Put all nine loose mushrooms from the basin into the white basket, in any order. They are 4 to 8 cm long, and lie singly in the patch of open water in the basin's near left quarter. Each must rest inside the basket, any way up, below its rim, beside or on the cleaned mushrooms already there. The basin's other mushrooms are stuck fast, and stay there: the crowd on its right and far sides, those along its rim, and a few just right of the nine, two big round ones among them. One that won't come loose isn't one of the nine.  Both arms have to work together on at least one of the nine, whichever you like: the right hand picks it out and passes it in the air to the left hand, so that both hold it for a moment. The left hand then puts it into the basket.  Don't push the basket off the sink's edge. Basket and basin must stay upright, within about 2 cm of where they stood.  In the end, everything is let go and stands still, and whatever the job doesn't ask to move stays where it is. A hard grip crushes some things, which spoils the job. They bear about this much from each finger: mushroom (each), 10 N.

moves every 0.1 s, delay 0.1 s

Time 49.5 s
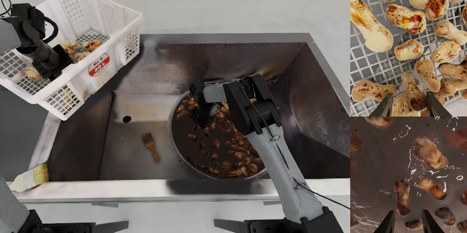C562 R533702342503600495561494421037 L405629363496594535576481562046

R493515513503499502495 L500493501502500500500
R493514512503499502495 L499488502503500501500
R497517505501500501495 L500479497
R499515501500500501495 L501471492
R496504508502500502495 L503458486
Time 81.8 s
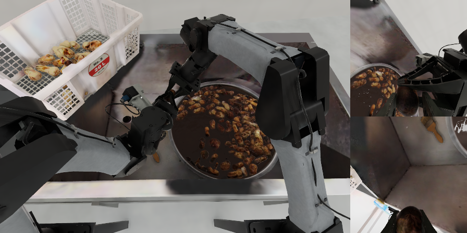C562 R496625335444580477581546463026 L495620333526525593555417507034

L501501500500501500495
L501499500500500500495
L500499500500500500495
L500498500500500499495
L500499500500500499495
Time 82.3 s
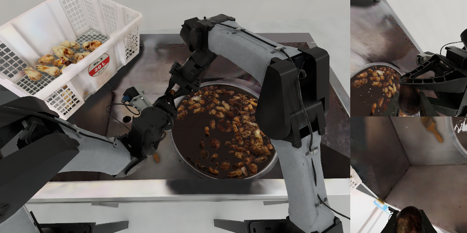C562 R496625335444580477581546463026 L495620333527526593556417507026

L500498500500500499495
L500498500500500499495
L501498500500500499495
L501498500
L501498500
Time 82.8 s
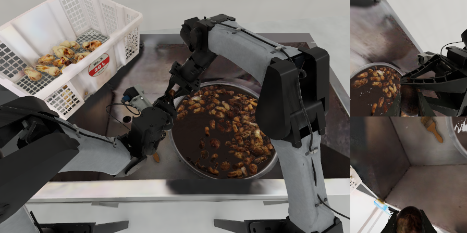C562 R496625335444580477581546463026 L495621333527526593556417507021

L501498500500500499509
hold
hold
hold
hold
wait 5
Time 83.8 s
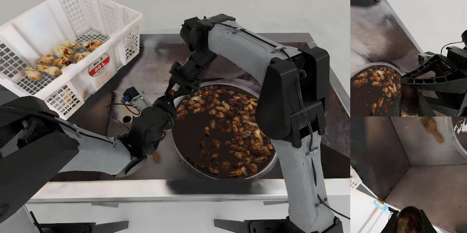C562 R496625335444580478581546463026 L495621333527526593555417507022

hold
hold
R500500500500500501518
R500500500500500501518
R500500499500500500510
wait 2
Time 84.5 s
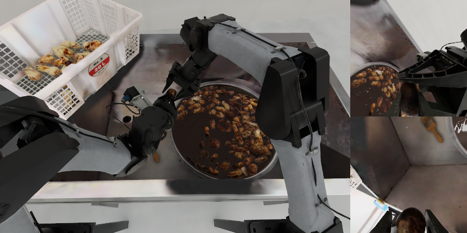C562 R496625335444580477581546463044 L496620333527526593555417507022

hold
R504500506 L495497487
R507499513 L492494475
R510502517 L480487474499499502500
R514506517 L471483478497498503500
R516508515 L467481486498497503500
R518511510502500499500 L467479497497497503500
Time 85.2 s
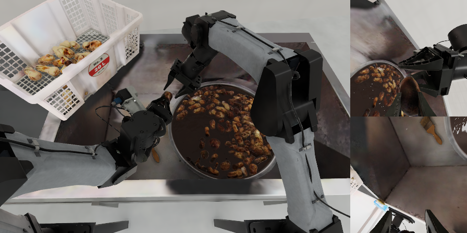C562 R498625338444580477581545462044 L492613326529527592555417507022

R519515506503499498500 L465484506494497505500
R522519501502499496500 L464483511493498505500
R520515500502499495500 L477484509496500503500
R521513500503499494500 L482478514498501502500
R522512500505499494500 L481477517496501503500
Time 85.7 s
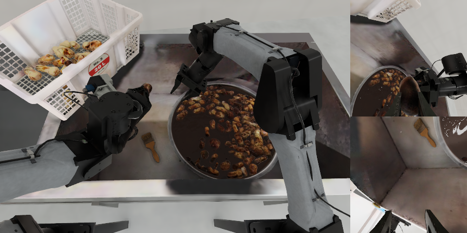C562 R503632339446581476582543462044 L478605328522536591559421517022

R525514497505499493500 L476473520495500504500
R522505499506500494500 L483475517498501502500
R522498501507499494495 L484475517498502503500
R521497501508499493495 L480479518495502505500
R523501500509499493500 L475475522494501505500
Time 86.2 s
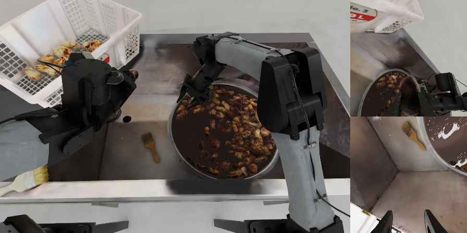C562 R509642336452584476585538464040 L467597334518547587563427526022

R521500500507499493500 L483475519498501503500
R522502499507500493500 L483476519498502503500
R523503500508499493500 L479481519495502505500
R525505497507499491500 L473479524494501506500
R521501499506499492500 L481484521496501505500
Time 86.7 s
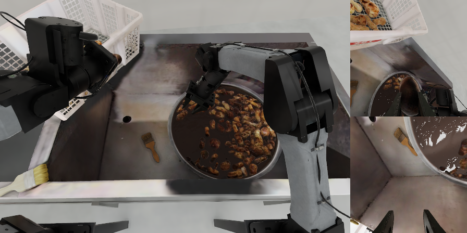C562 R514648333458588479588534466040 L457587341515553584565431532022

R521502500507500492500 L481493523494502505500
R521503501508499492500 L477499523491502506500
R523506499508499491500 L470497528490501507500
R521502500507500493500 L478497523494502505500
R521503500507500492500 L478498525494502505500
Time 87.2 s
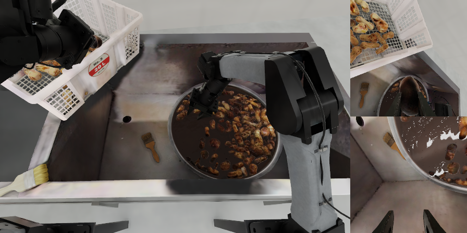C562 R519655331465592481590528468040 L446579349509561579567438540022

R521504501507500492500 L475503525492502506500
R522507501507499491500 L468503531491501506500
R519503501506499492500 L475505525493502505500
R519505501507499492500 L476510526493502505500
R519509501507499491500 L475516527492502505500
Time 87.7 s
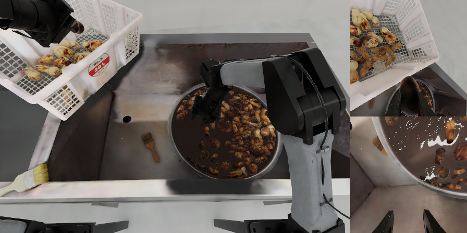C562 R523661329471594484592523469040 L435576357505568573570445546022

R521512498506499490500 L468520532491502506500
R517507500505499491500 L475520525492502505500
R517510499505499491500 L479526526493502505500
R516515499505499491500 L482532527492502505500
R518520495504499490500 L479539531491501505500
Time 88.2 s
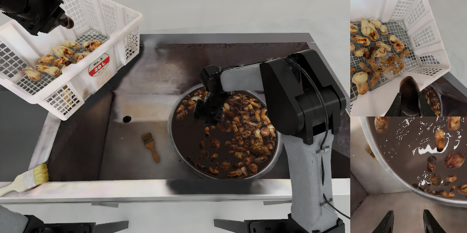C562 R527666329478597489594519471040 L425578366502574568573453550022

R517518494503500490500 L481538524491501504500
R517522492502499490500 L484541522492501504500
R516527491501499489500 L486541523493501504500
R516532489500499488500 L485546526492500505500
R514527488500499490500 L486544520492500504500
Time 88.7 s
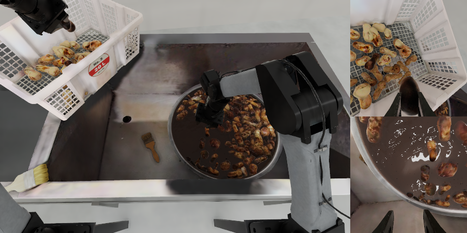C562 R530672330484599495595514472040 L420588375499579562574459553022

R514526488500499490500 L487547519494500503500
R513527490501500490500 L487547520496500503500
R513531490501500489500 L486550524498500502500
R513526488500500490500 L488546518497500502500
R513526488500500490500 L489549517496500502500
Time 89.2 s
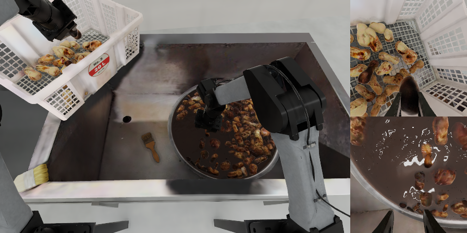C562 R532682328491600497596508474040 L417602382498581559575462554022

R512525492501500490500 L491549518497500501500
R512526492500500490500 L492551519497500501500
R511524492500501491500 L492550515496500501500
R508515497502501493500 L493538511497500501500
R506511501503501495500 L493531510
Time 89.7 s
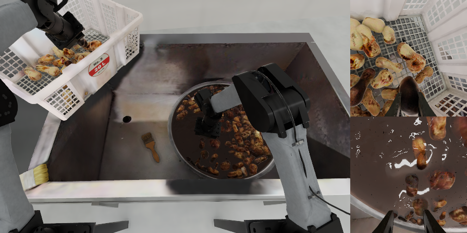C562 R534691325497600496597502475040 L416615388498582557575463555022

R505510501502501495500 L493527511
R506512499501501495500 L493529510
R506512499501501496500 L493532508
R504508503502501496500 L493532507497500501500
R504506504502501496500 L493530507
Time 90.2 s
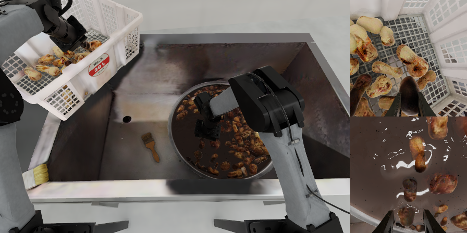C562 R535694325498600496597501475040 L416620390498582558575463555022

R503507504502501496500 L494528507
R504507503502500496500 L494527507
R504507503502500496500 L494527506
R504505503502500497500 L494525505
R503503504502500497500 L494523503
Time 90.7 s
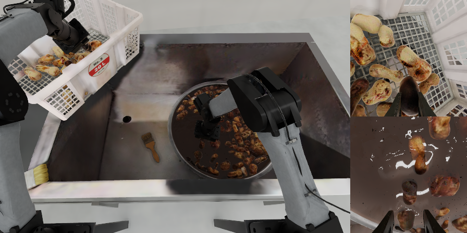C562 R535696324499600496597500475040 L416623392498582558575463555022

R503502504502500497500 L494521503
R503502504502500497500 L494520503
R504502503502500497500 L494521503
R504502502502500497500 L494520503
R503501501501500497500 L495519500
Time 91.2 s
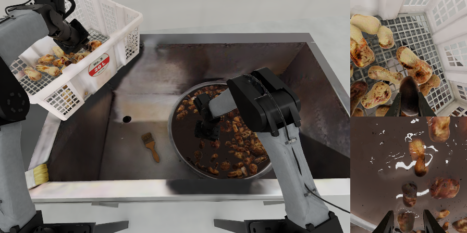C562 R535696325499600497597500475040 L415624393498581558575463555022

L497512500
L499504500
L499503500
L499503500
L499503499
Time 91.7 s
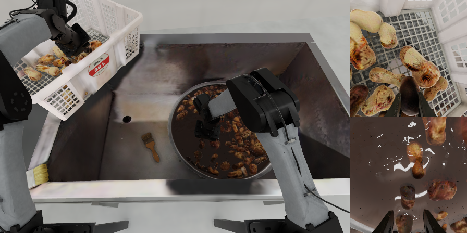C562 R536697326502600498597498475040 L414627393498582557576464555022

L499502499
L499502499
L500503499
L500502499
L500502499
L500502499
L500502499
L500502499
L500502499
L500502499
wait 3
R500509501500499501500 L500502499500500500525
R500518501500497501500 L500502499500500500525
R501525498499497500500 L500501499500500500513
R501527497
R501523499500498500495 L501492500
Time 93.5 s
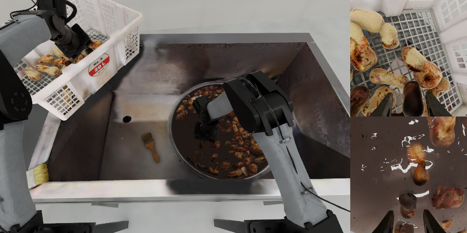C562 R536702325502600498597497475039 L414628393497582557576464555045

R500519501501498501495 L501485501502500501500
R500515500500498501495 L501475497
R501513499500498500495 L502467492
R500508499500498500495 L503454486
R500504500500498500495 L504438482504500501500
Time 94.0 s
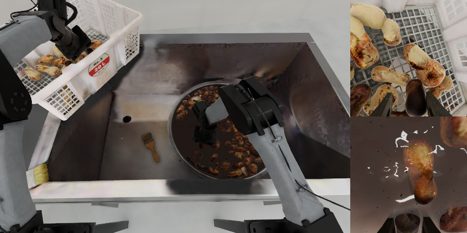C562 R536710325502600497597497475031 L414629391498584554575466556045

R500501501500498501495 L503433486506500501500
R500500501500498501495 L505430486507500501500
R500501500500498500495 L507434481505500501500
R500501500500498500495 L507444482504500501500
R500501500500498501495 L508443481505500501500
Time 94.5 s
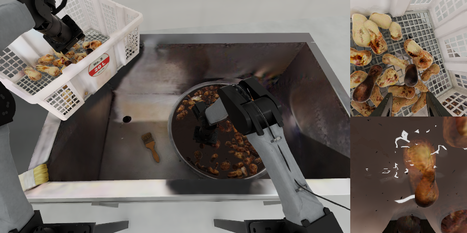C562 R536710325502600497597497476023 L414614384498584554575466556045

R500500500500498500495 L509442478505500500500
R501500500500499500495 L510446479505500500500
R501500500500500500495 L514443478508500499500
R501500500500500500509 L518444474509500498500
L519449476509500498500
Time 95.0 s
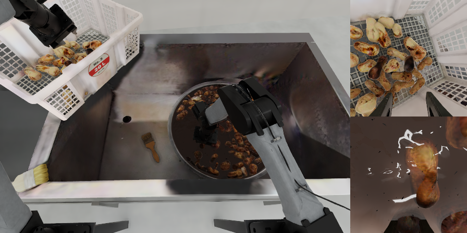C562 R536710325502600497597497477022 L416602377498584555575465556045

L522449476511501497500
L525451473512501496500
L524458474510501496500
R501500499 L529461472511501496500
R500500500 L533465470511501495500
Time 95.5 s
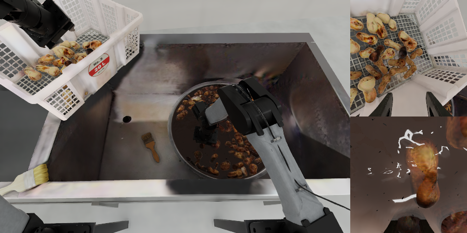C562 R536710325502600497597497478022 L422592367500579562574459553045

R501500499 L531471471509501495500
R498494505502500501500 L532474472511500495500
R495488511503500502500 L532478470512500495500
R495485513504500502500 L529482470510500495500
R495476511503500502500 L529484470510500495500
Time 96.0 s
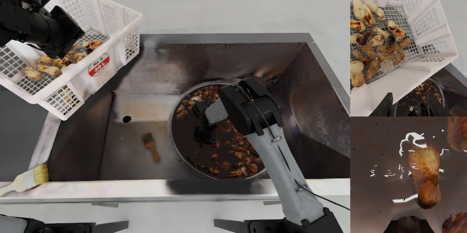C562 R536710325502600498597498478022 L434589357506572569573450546046

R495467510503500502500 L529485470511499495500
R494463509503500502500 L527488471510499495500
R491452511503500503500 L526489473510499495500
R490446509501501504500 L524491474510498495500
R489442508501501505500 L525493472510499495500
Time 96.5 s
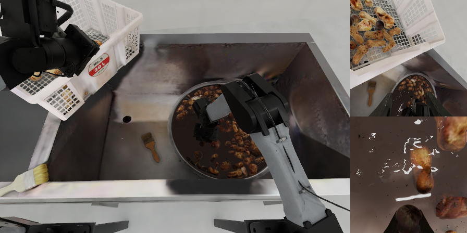C562 R535703326502600498597498478022 L446590347511564576571441539046

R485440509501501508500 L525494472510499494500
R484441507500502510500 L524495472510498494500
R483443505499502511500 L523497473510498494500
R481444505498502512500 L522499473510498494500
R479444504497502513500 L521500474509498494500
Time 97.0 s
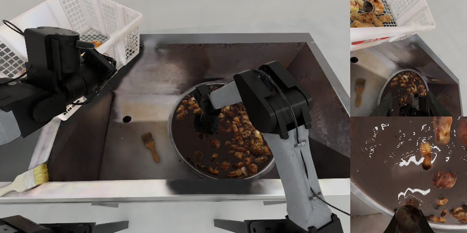C562 R531685327495600495597504477022 L457594337517555582568433531046

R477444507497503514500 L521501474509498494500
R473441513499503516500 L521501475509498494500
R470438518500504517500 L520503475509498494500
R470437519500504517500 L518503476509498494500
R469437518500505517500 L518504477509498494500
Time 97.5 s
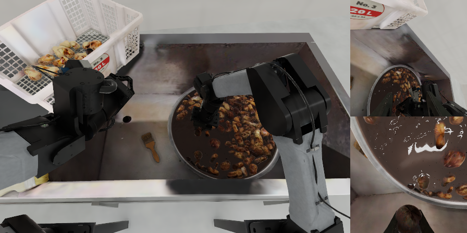C562 R523668326481597485596515475022 L469601326522544587564426521046

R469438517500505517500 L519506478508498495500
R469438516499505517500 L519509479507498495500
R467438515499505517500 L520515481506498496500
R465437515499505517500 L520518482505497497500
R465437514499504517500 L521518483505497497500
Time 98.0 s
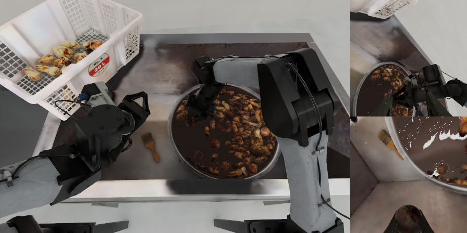C562 R515655328467592480592526470022 L478605319527533590559420512046

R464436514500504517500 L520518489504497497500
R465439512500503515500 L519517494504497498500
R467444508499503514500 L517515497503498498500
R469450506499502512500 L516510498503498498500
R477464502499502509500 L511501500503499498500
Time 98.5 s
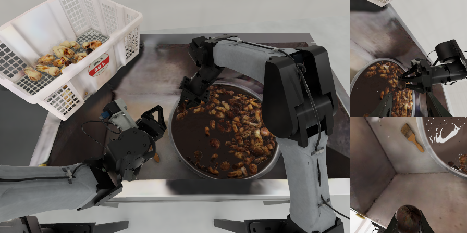C562 R506639333454586479586538466022 L487615316527528592557418508046

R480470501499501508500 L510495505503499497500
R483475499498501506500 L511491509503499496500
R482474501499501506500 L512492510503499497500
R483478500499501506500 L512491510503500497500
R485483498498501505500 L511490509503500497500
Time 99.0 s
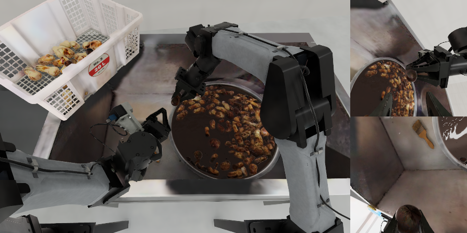C562 R501631335448583480583543465022 L489619317527528592557419508046

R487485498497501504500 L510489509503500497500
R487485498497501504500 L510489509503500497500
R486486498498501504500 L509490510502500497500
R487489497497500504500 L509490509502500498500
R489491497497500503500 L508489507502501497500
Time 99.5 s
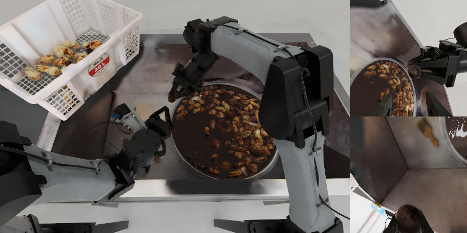C562 R498627335446582479582545464022 L491620319526528592557418508046

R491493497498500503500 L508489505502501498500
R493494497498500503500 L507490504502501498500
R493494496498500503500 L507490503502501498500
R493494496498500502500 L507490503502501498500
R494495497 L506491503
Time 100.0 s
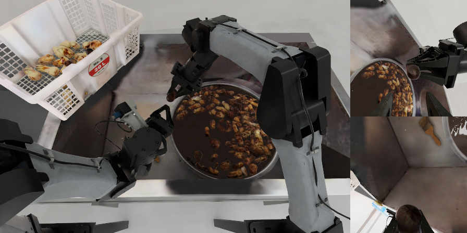C562 R497626335445581478581546464022 L492619320526527593556418508046

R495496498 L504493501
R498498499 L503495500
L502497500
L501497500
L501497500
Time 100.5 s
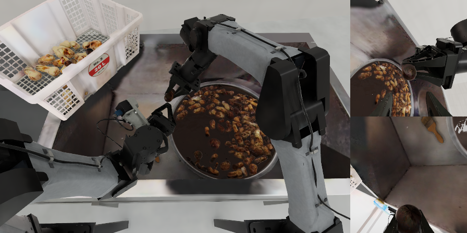C562 R496625335444580478581546463022 L493618320527526593556417507046

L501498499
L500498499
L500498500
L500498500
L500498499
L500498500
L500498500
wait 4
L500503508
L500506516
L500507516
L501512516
